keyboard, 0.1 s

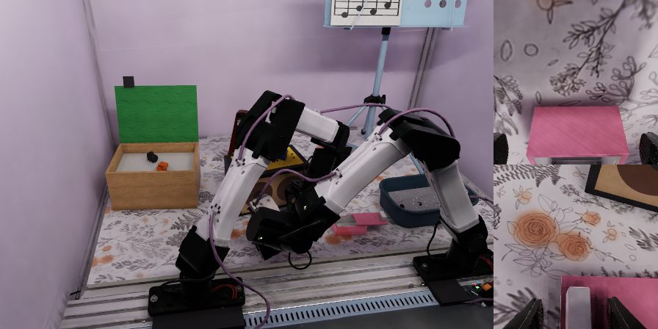R 40 642 722, -37 58 73, 83 -15 54, 33. L 147 655 803, -28 94 -19, 55 -1 -83, 72. Camera 688, 0 52 85, 100 -1 0

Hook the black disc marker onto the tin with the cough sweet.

L> a3 r10 s2
